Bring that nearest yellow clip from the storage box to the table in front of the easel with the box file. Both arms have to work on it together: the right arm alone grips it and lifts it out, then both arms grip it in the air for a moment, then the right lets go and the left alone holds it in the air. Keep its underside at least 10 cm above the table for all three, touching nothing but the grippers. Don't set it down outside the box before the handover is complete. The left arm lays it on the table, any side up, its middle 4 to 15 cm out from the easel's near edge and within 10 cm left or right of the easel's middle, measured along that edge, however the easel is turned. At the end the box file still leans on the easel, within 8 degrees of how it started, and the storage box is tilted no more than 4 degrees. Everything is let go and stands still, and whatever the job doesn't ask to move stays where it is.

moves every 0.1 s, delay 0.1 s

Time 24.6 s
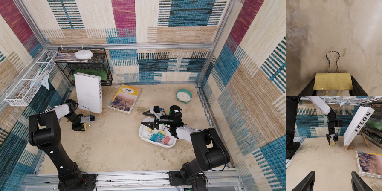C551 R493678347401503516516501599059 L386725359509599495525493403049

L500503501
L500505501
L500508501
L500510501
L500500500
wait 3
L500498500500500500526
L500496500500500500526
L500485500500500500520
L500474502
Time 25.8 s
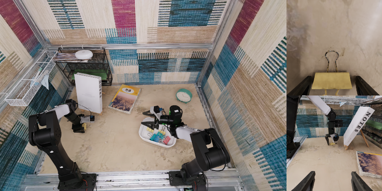C551 R493678347401503516516501599059 L386725358509599494525492403073

L499458500
L499445499
L497434488503500500500
L495428478503500500500
L496447479
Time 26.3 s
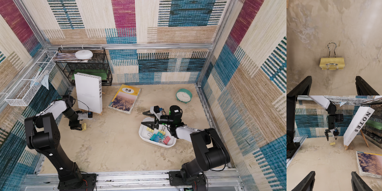C551 R493678347401503516516501599059 L386712358509599493524491403073

L497468484
L499486491
L499492496
L498492499
L498492501
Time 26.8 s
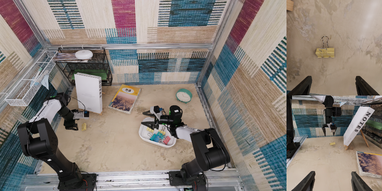C551 R493678347401503516516501599059 L386703353509599492524490403073

L498493502503500500500
L498493502503500500500
L499493503503500500500
L500494502
L501497502
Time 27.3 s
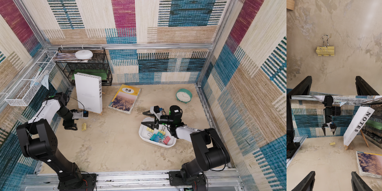C551 R493678347401503516516501599059 L385701353509599493524492403073

hold
hold
hold
hold
hold
hold
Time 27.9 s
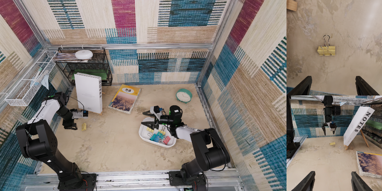C551 R493678347401503516516501599059 L385700353509599494524493403073

hold
hold
hold
hold
hold
